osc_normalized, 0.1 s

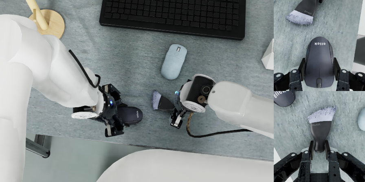R 341 -67 19, 5 15 -99, 95 -32 0, 28. L 310 77 21, 6 -42 -91, -99 -17 1, 54. Camera 94 25 981, 29 2 -96, 8 -100 0

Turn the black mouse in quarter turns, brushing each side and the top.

[0.001, 0.032, 0.001, 0.000, 0.000, 0.000, 1.00, 0.001, 0.008, -0.012, -0.013, 0.001, -0.090, 0.70]
